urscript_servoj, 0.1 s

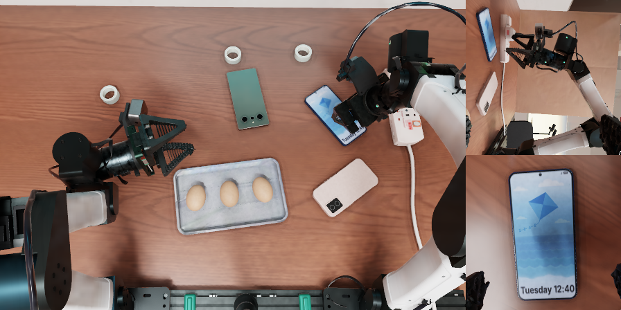R joints -3 110 78 -41 -13 -39, 419 -241 83, 29 20 -94, 60 -80 1, 95. L joints 5 97 22 76 76 -94, 303 122 178, 35 -94 -1, 6 1 100, 95. Camera 64 35 785, 32 -1 -95, 0 -100 1
servoj([-0.0493, 1.9232, 1.3535, -0.7159, -0.2318, -0.6747]) # right
rq_move(1) # right
servoj([0.0955, 1.6845, 0.3777, 1.3245, 1.3351, -1.6418]) # left
rq_move(1) # left

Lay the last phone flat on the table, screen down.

servoj([-0.0499, 1.9852, 1.3106, -0.6397, -0.2298, -0.6686]) # right
rq_move(0) # right
servoj([-0.0171, 1.7659, 0.5346, 1.2620, 1.2069, -1.6158]) # left
rq_move(0) # left
